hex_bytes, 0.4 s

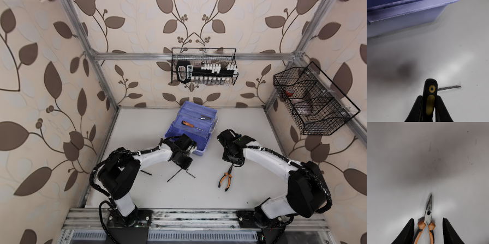R 257 783 392, 22 93 29, 93 -10 -36, 36. L 9 823 381, 31 94 13, 75 -15 -65, 16. Camera 885, -1 77 64, 100 1 0

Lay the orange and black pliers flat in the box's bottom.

74489E86A7F27C59279BE806800805800800800FF8
